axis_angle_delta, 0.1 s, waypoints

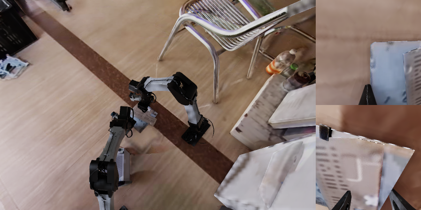R 329 -237 21, -6 14 -99, 28 -95 -15, 59. L 327 -80 14, 21 -23 -95, 3 -97 24, 0. Camera -18 32 971, 29 -32 -90, -74 -67 0

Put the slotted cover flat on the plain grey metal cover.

right position: 0.9 1.9 1.8; rotation: 0.78 -0.62 0.07 12.1; gripper: 5.9
left position: 0.0 -1.4 0.0; rotation: -0.94 -0.03 -0.35 3.2; gripper: 0.0
